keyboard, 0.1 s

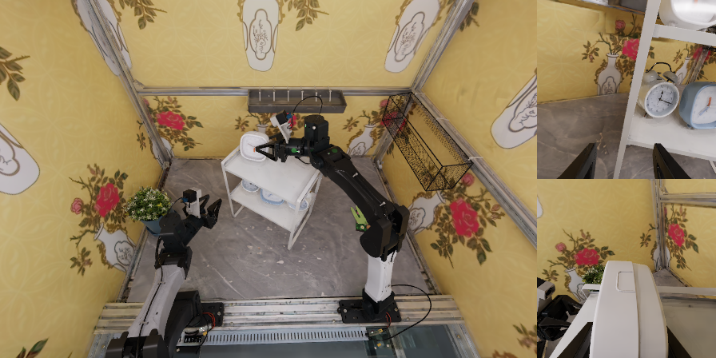R -17 501 559, -96 16 23, 26 24 94, 49. L -189 651 441, 43 7 90, 90 -14 -42, 50. Camera 894, 1 77 64, 100 -1 0

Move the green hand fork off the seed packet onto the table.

R> a1 f2 s3 x1
